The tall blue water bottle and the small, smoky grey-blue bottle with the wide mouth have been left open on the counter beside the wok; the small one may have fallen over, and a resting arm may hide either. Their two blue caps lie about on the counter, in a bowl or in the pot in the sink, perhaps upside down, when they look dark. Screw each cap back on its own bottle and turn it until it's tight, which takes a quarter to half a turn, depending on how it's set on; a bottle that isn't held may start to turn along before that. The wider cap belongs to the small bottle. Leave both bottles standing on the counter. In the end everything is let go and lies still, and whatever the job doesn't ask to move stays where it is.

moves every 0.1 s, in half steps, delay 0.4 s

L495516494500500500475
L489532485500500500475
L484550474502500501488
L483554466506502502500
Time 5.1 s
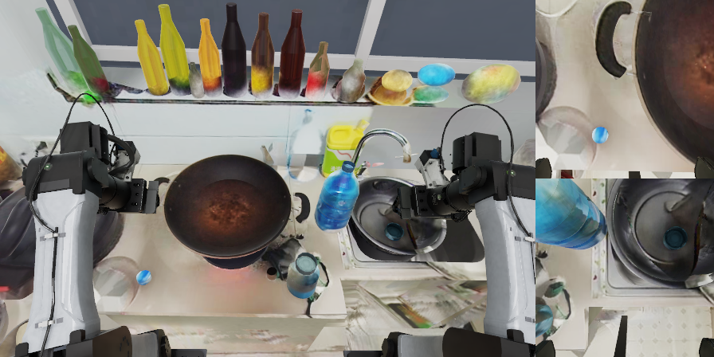C547 R585630350498589545600503499092 L424628350501589546600498500093

L486558461507504500500
L495536472506506499500
L497538476506508499500
L495546477508508499500
L493562465507506497500
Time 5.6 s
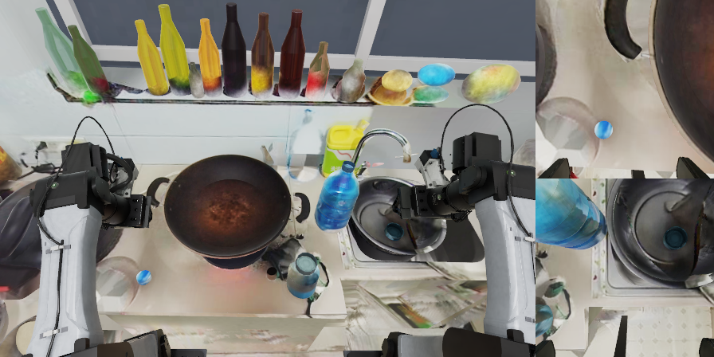C547 R585630350498589545600503499092 L420639346499590543600499503069

L499542474507508497500
L499540477508508499500
L495548479508508499500
L492562470506508499500
L497542480506508499500
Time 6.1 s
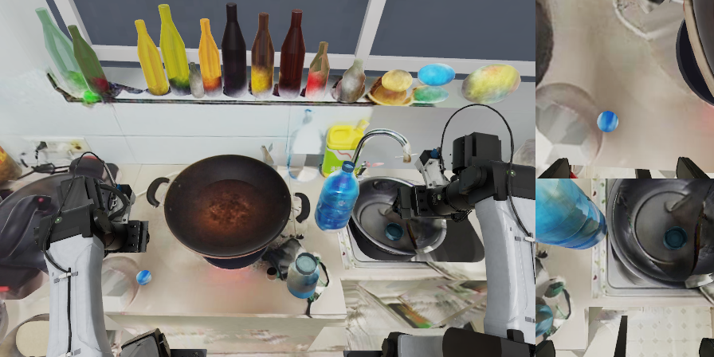C547 R585630350498589545600503499092 L417652339500590543600499504069

L496542482507508500500
L491546481510508500500
L488562472508508499500
L496542482508510499500
L498544489509512501500
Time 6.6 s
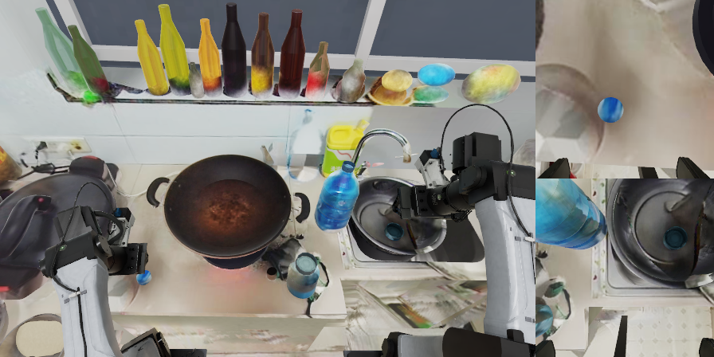C547 R585630350498589545600503499092 L415664333500591542600498504069

L497546493510510503500
L498552489509508501500
L499542492508508499500
L500524500508508499500
L502516511508508499500
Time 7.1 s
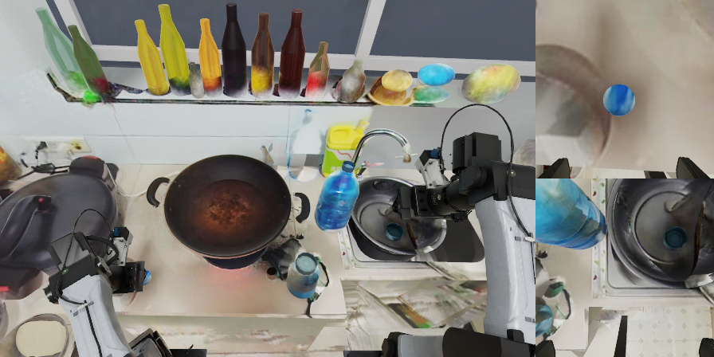C547 R585630350498589545600503499092 L411677328500590544600498504069

L504516518507506500500
L507518517506504499500
L508516516505502496500
L507514515
L507514515
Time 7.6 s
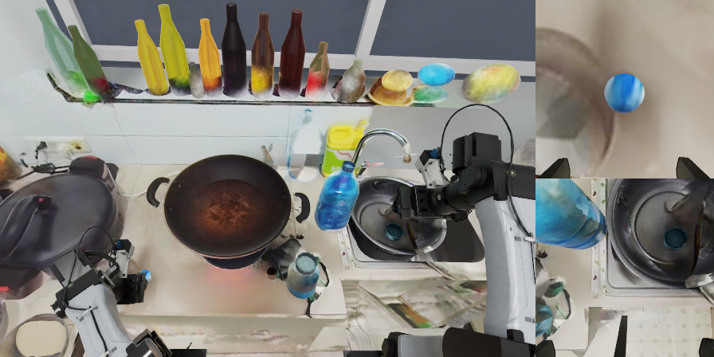C547 R585630350498589545600503499092 L410686326500589545600499502069

L507512515
L508512513
L507508510
L507504507
L505500506
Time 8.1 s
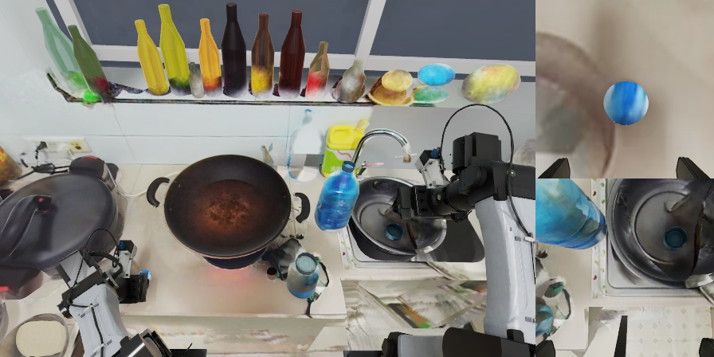C547 R585630350498589545600503499092 L410690328500589546600500501069

L503498507
L503498507
L503498507
L503496507
L503496507
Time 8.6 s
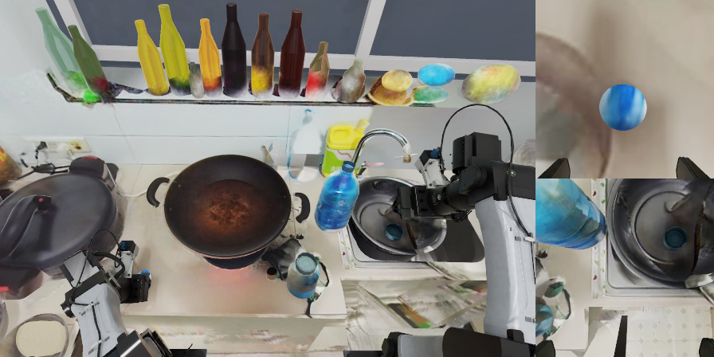C547 R585630350498589545600503499092 L410691328500589546600499501069

L504496505
L504498505
L504496505
L504496505
L504498505
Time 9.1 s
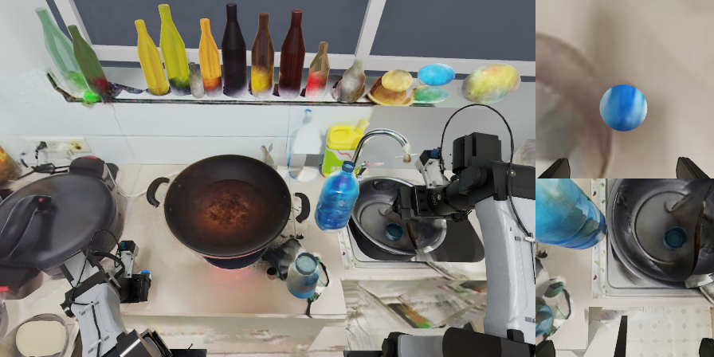C547 R585630350498589545600503499092 L410692328500589546600499502069

L504498505
L504498505
L504498505
L504498505
L505498503
L505498503
L503498502
L503498502
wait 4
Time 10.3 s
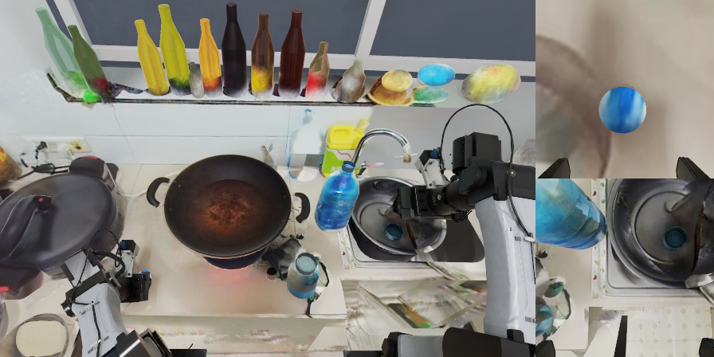C547 R585630350498589545600503499092 L410691329501588547600499502069

hold
L502504511
L499512519
L500526524
L501534523
L499536519
L498532513494496498500
L497522505494496501500
L494520501494496501500
L492518501496496502500
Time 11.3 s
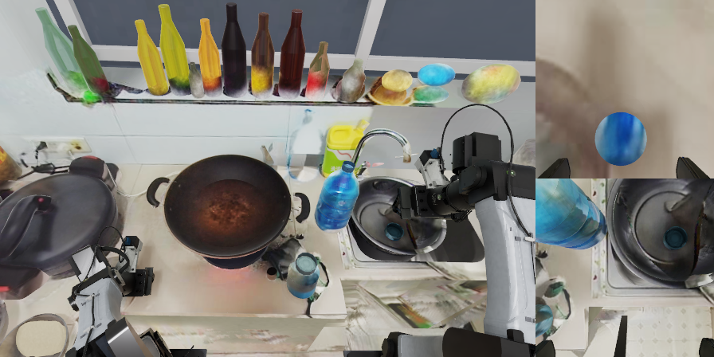C547 R585630350498589545600503499092 L410695335502587549600498499069

L493520503496496502500
L496520502496498502500
L494522501493498503500
L494520501493498503500
L494514498495496504500
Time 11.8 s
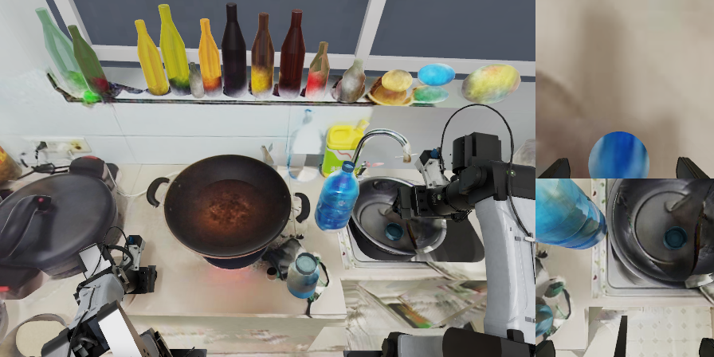C547 R585630350498589545600503499092 L410699337502587549600497500069

L493508495496496502500
L492506494496496502500
L492504494
L492504494
L492504494
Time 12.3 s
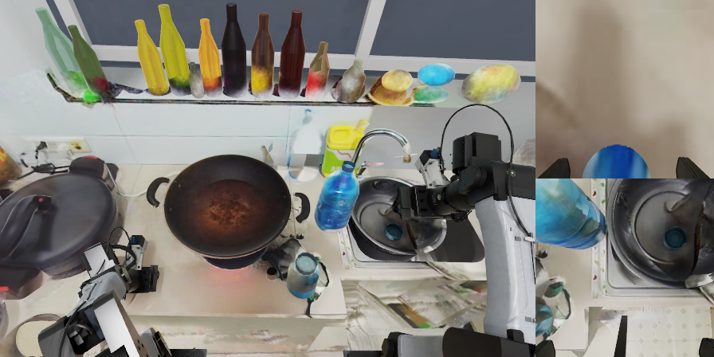C547 R585630350498589545600503499092 L411701338503587549600497499069

L492504494
L492504494
L493504495
L495504497
L497504498
L497502498
L497502498
hold
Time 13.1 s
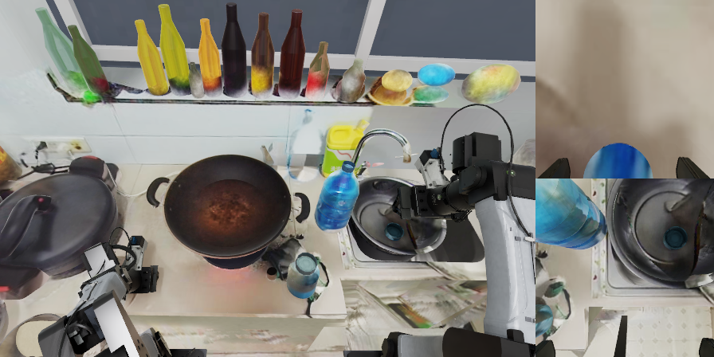C547 R585630350498589545600503499092 L411701338502588548600498500069

L498502499499500502460
L498502499499500502460
L498502499499500502460
L498500499500500500461
L498500499500500500461
L498500499500500500461
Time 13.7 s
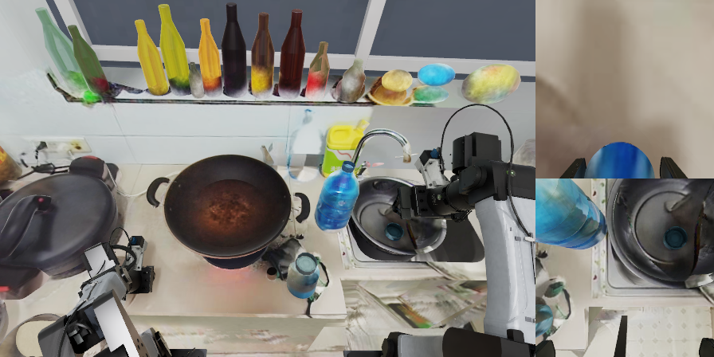C547 R585630350498589545600503499092 L410702338501588548600498500044

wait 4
L501484496
L500468493
L500424490
L493386493508502506490
L507358507516504512490
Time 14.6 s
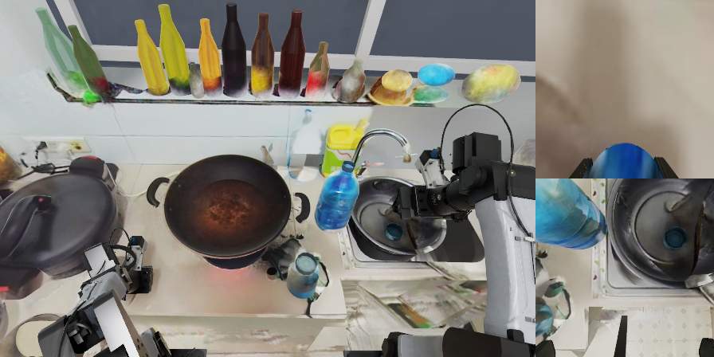C547 R585630350498589545600503499092 L410702337502588547600498501040

L530358514518508513490
L563378508516510512490
L581394506515510510490
L580420501514506508490
L570436498512500504490
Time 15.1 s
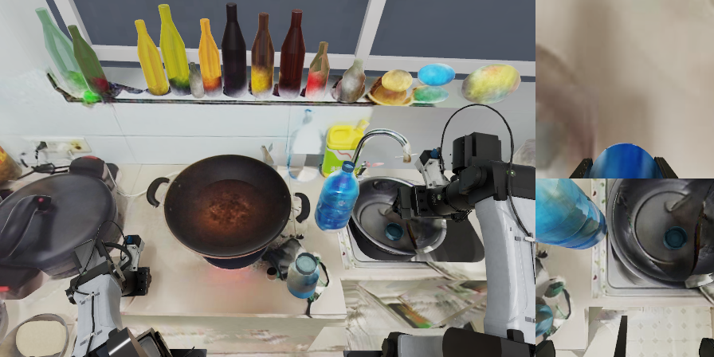C547 R585630350498589545600503499092 L415689331504590542600495500040

L561448494510496503490
L560454491510498503490
L563458491512500501490
L551462494513496499490
L552466493514498498490
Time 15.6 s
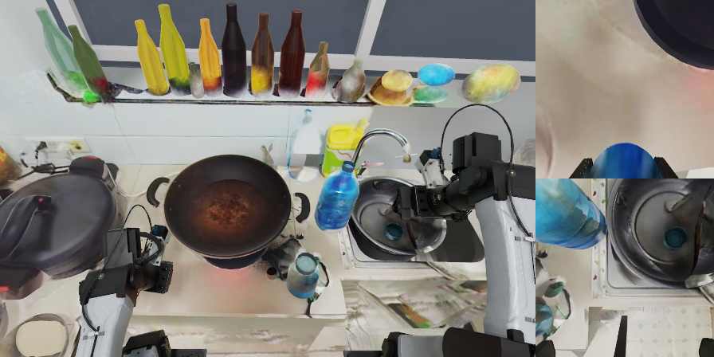C547 R585630350498589545600503499092 L434675329508589546599500484040

L557470489514500498490
L550472491512500496490
L550478489512498496490
L556482486512500496490
L558484487512500496490
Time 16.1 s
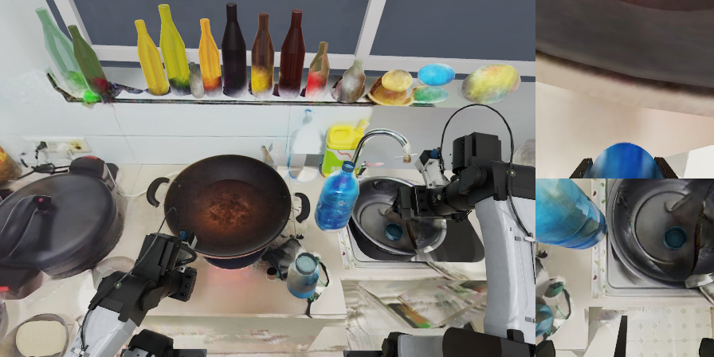C547 R585630350498590545600503499092 L449672325514587547596501471040

L557492489512498496490
L561494490514498498490
L566500486512500496490
L566508486511498498490
L565514487511496498490
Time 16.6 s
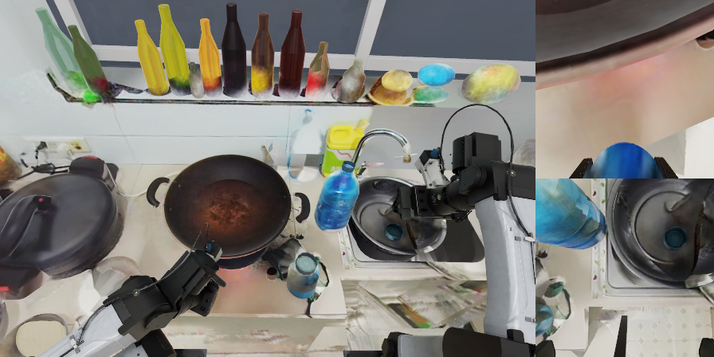C547 R585630350498590545600503499092 L463672319520586548591501459040

L565518487510496500490
L562528495508492499490
L563534501506488499490
L560538506503488500490
L552544517498484499490
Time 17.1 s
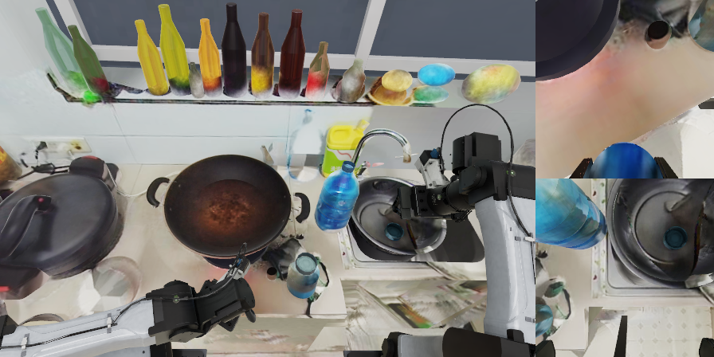C547 R585630350498590545600503499092 L478675314524584548587503451040

L545538527498482496490
L538532529496482495490
L534524529496484495490
L529510521497488493490
L528502522499490492490
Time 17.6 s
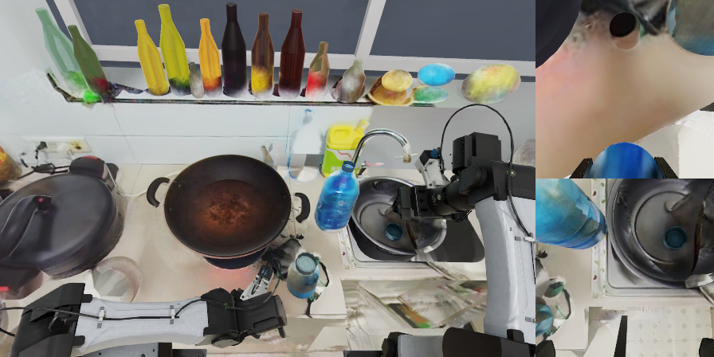C547 R585630350498590545600503499092 L492687313519586548588506453040

L530496524498490489490
L527496524500490490490
L527494521499492492490
L527492521500492490490
L528492522500492490490
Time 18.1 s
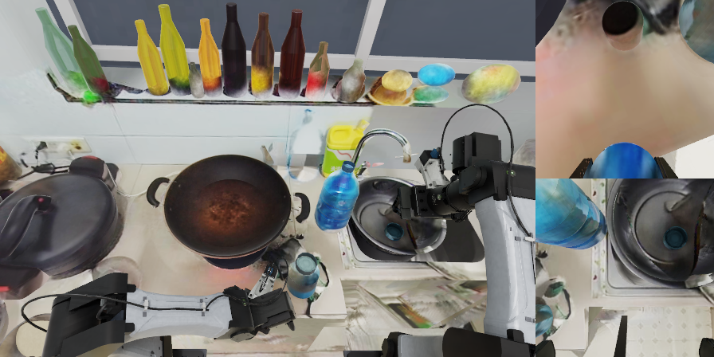C547 R585630350498590545600503499092 L494694316515587546591507459040

L525492523500492490490
L525492520499492492490
L524486517501494491490
L524484515503496492490
L522480513504496491490
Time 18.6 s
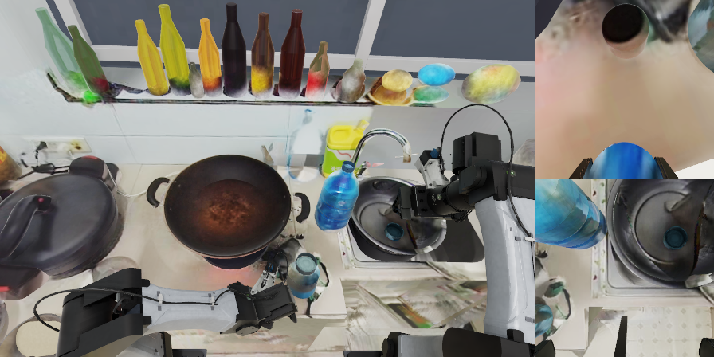C547 R585630350498590545600503499092 L495697319514588545593505463040

L522482513503496492490
L522482513503496492490
L522480513503496492490
L521480512503496492490
L520480514503496492490
L520482514503496492490
L520482514503496492490
L521482512503496492490
L519482511503496492490
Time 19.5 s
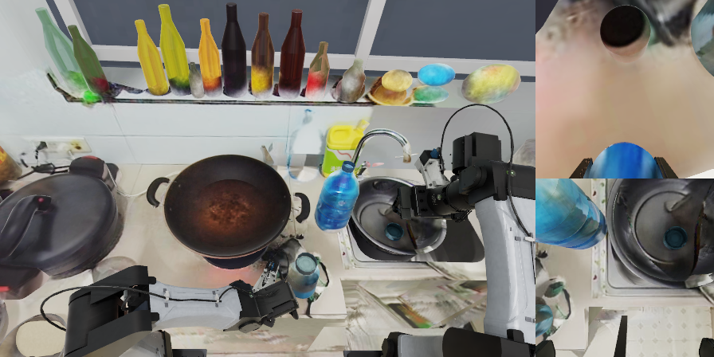C547 R585630350498590545600503499092 L496699320513589544593504464040

L521482512503496492490
L519482511503496492490
L519482511503496492490
L518482513503496492490
L520482514503496492490
L520482514503496492490
L521482512505498493490
L519482511505498493490
L519482511505498493490
L519482511505498493490
L519482511505498493490
L519482511505498493490
L516484512505498493490
L510488510503498495490
L503494507
L503494507
L503494507
L503496507
L503500507
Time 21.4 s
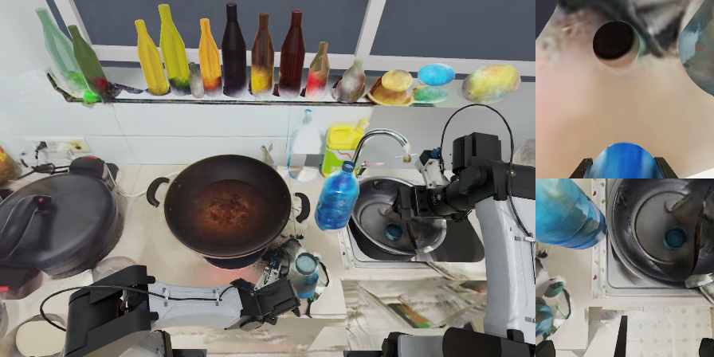C547 R585630350498590545600503499092 L498697320516588544593501464040

L501506508
L500512507503496500490
L495512507
L489518505
L485520504499496504490
L482520502500496507490
L477524498499496509490
L475526497497496508490
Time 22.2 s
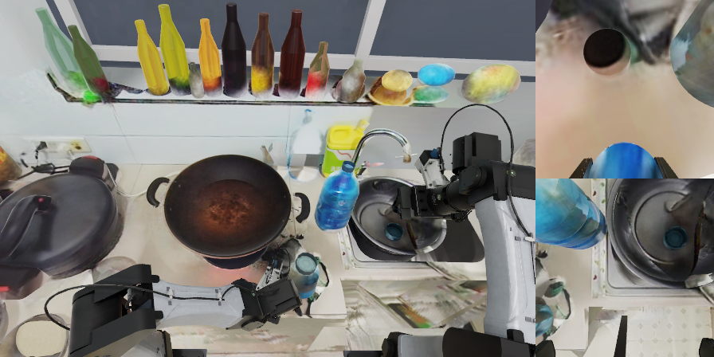C547 R585630350498590545600503499092 L500698321518588545594499465040

L475522497497498508490
L473526493496498509490
L470528491495498511490
L468528490495498511490
L468530487495498511490
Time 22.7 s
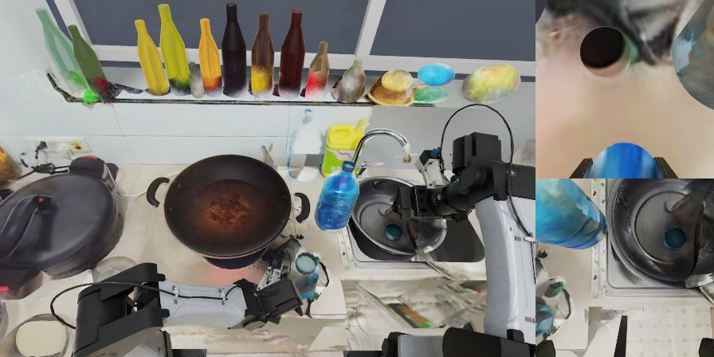C547 R585630350498590545600503499092 L500699321517588545594500465040

L466530486492500511490
L468530487492500511490
L469530485492500511490
L464532485491500513490
L464530485494500513490
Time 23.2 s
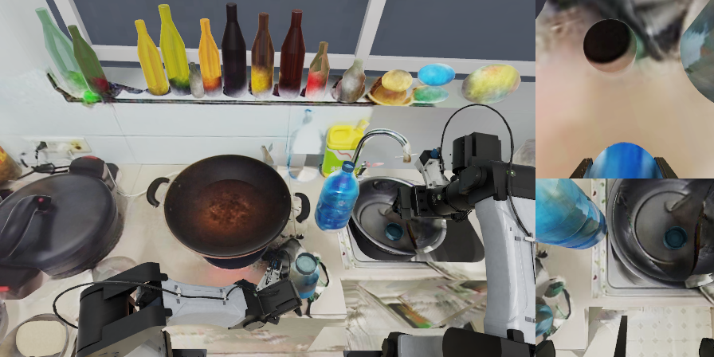C547 R585630350498590545600503499092 L499701321515588544594501466040

L464528485492500511490
L466528486492500511490
L466528486492500511490
L466528486492500511490
L466528486492500511490
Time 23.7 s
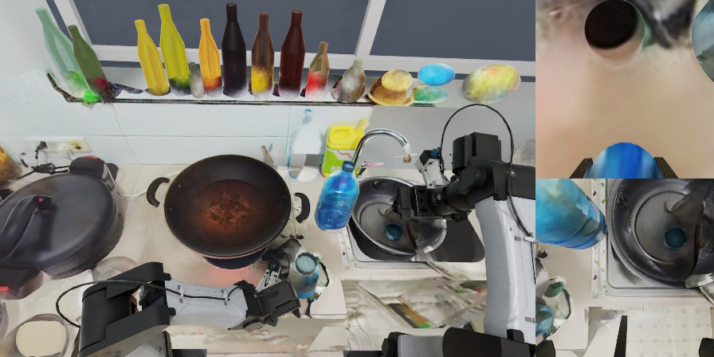C547 R585630350498590545600503499092 L498702320514589543594502465040

L466528486492500511490
L500500500500500500490
L500500500
L497500498
L495498497
L495496497
L495494497
L498492496
L498492496
R507514507496500499492 L498492496500500500540
R516530516493500500492 L498492496500500500540
R528554527488500499500 L501492498498500499535
R538570532485500497500 L505492496500502497506
R544576531484500498500 L505494496
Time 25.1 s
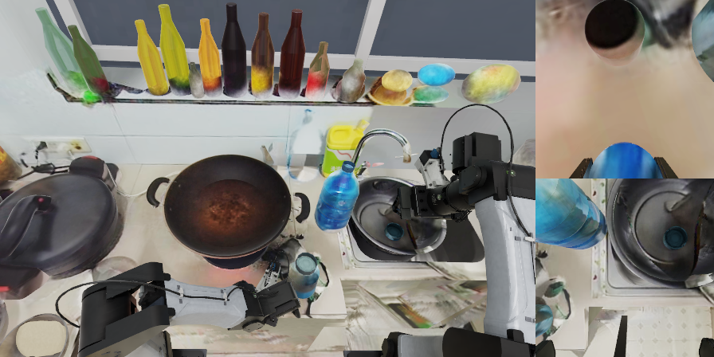C547 R585630350498590544600503499090 L498702320514589542594502465043

R532552520490498497500 L505494496
R533550519491498496500 L505484493
R537554524492498497500 L503474490
R546570528490500497500 L505462489
R538560519490500497500 L512462494500500493500
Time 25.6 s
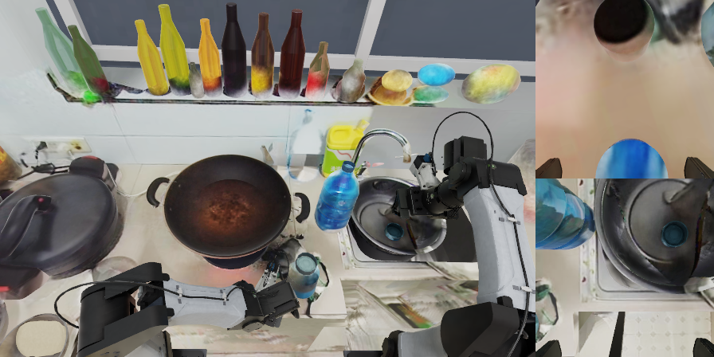C547 R589641356498593537600503499085 L497702320512590542594503466080

R535558520492498497500 L524440487503498490500
R540558523495498497500 L531416480503496490500
R545572527491500499500 L542398478505496486500
R536560515491500499500 L545412488507494480500
R534558517491498499500 L553416491504490483500
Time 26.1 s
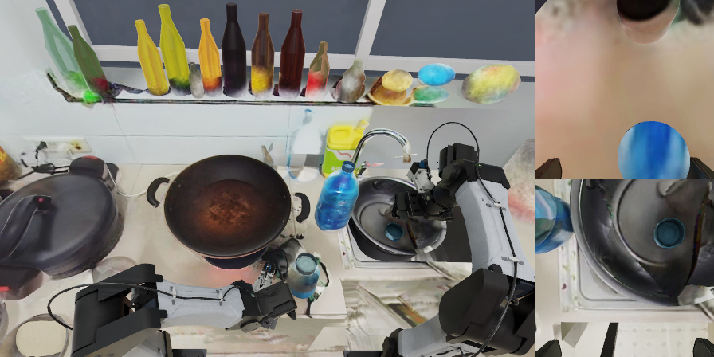C547 R595652361498595532600503499085 L493702318507591540594507466080

R539560521494498498500 L559414490503484490500
R546572528494500498500 L572408488501480491500
R536560515493500500500 L563432491503484490500
R534560514493500500500 L558434497503482490500
R539562521 L558428502500482490500
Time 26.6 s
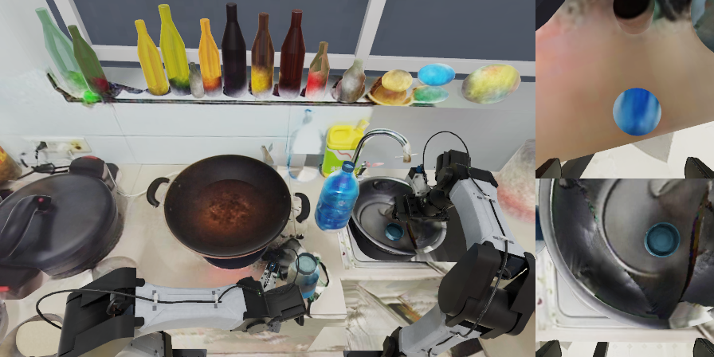C547 R602664367499596530600502500085 L495689313503593537594510468080

R546576525494500498500 L570416505499482487500
R534562512493500500500 L559434503499486487500
R531562512494498498500 L555438509496486488500
R535562520 L554436517494486488500
R540578523 L563424525493484485500
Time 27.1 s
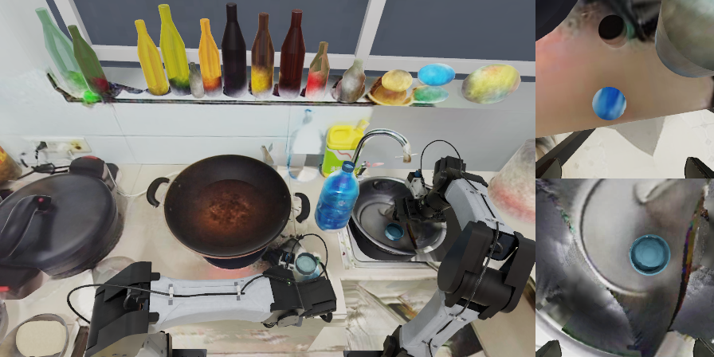C547 R609676373499596528600501500085 L505677312498593536597510479080

R531566512493500500500 L548440522495486487500
R520556507 L548450532494486488500
R515544510 L544456538493486490500
R512542511 L548458546495486489500
R507546500 L539462538495490489500
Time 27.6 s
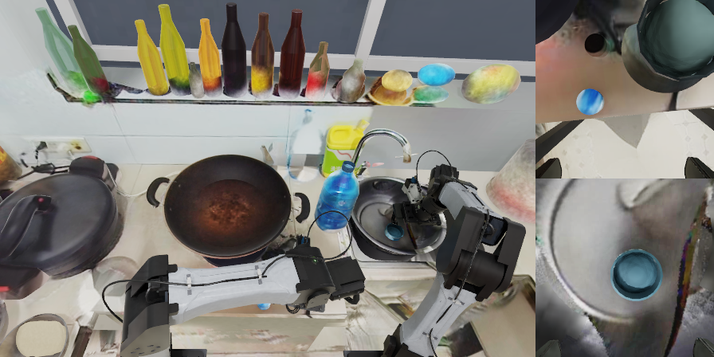C547 R614690378499597526600501500085 L514665315497595531599507487080

R505536496 L533470523497494490500
R503524495 L527476521499496492500
R505514496 L522480521500496493500
R505512496 L520480524502496494500
R505512496 L518482523502498494500
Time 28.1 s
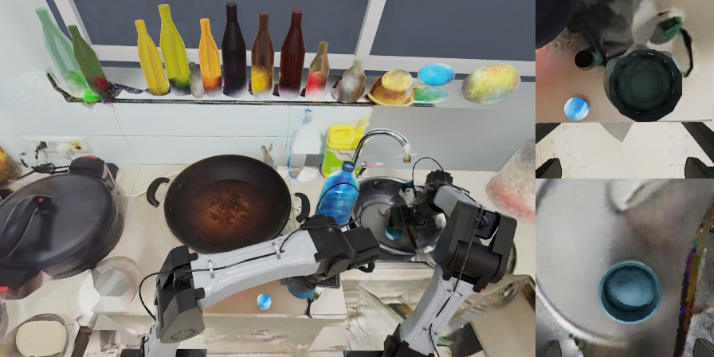C547 R616697381499597526600501500085 L521660322497596526600504496080

R505512496 L519482521502498494500
R505512496 L518482520502498494500
R505512496 L518482520503498495500
R505512496 L514482518
R503512495 L512484514
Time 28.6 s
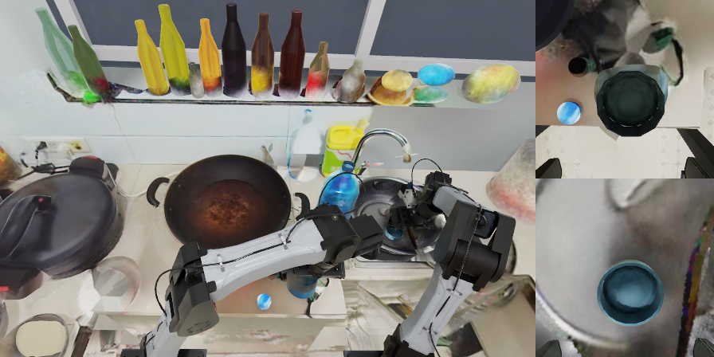C547 R616698381499597525600501500085 L524658326497597524600503499080

R503508495 L509484509
R502504497 L507484507
R504502498 L508484506
L508486506
L508486506
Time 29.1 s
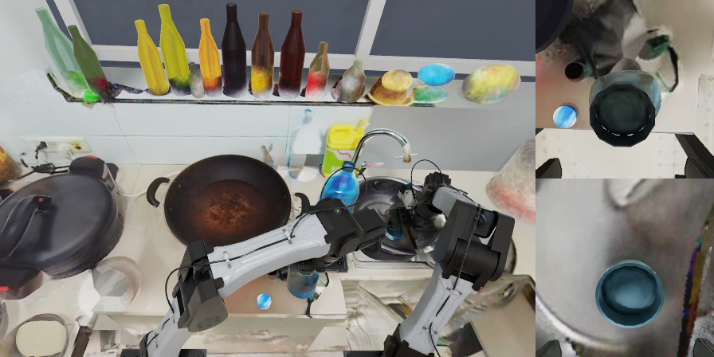C547 R616699380499597525600501500085 L526658328497597524600503501080

L508486506
L508486506
L508486506
L508486506
L508486506
L504488505
L504490505
L504490505
L504490505
L504490505
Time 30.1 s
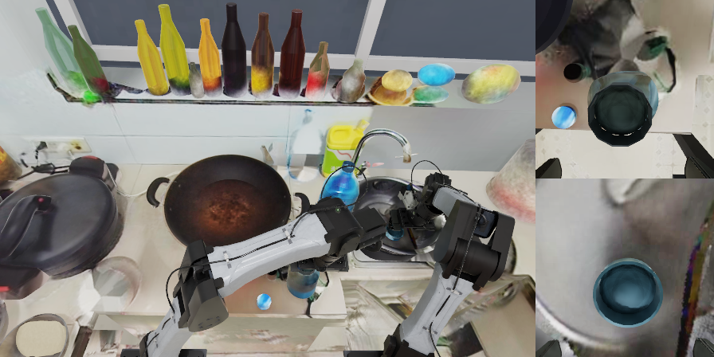C547 R616700380500597524600500500085 L526657328498597524600502501080

L504490505
L502492504
L500494503
L500494503
L500494503
L500496503
L500496503
L500496503
L500496503
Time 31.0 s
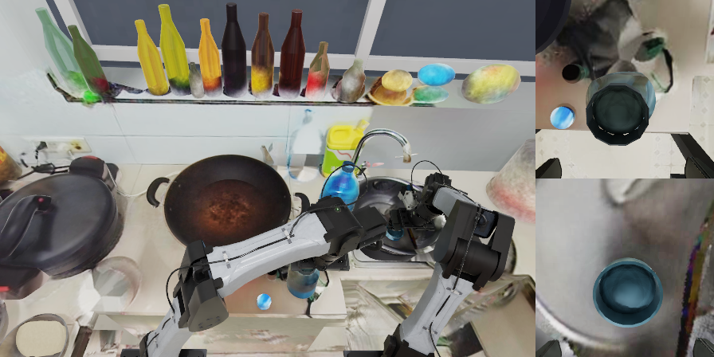C547 R616700380500597524600500500085 L526657329499597525600501501080

L500498503
hold
R501510506 L497508508
R500522510 L494518513
R501538513 L488536516
R500542514 L484542516
R496540512 L484532513
R495532511 L484518508
R494518508 L488500504
R494514508 L489494502
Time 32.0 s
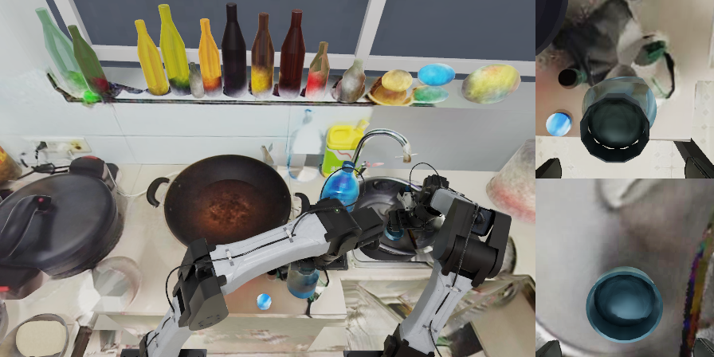C547 R617704382500597525600500500085 L527662331498597525600502501080

R493514510 L490492503503502495500
R493516510 L490496503503502495500
R491516509 L489498502
R491514509 L489498502
R489514509 L489496502
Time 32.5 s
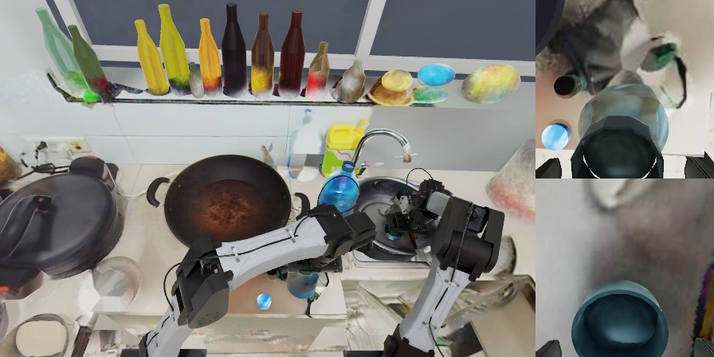C547 R618710383500597524600500500085 L526669333496597524600504501080

R490510507 L492490501
R491504506 L490484500
R491500506 L491482499
R491500506 L491482499503500495500
R490500507 L491482499
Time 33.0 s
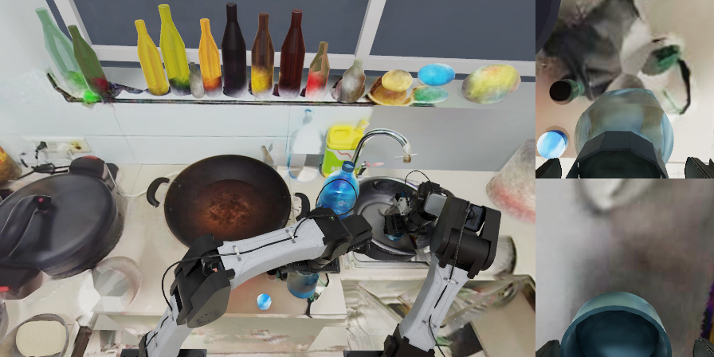C547 R618714384500597524600500500085 L525672334496597524600504500080

R490498507 L493482500503500495500
R491498506 L494482498503500495500
R491498506 L494482498503500495500
R491498506 L493482500503500495500
R491498506 L494482498503500495500
R491498506 L494482498503500495500
R494498505 L494482498503500495500
R494498505 L494482498503500495500
R497498505 L494482498503500495500
R498498503 L494484498
L496490499
L497496500
hold
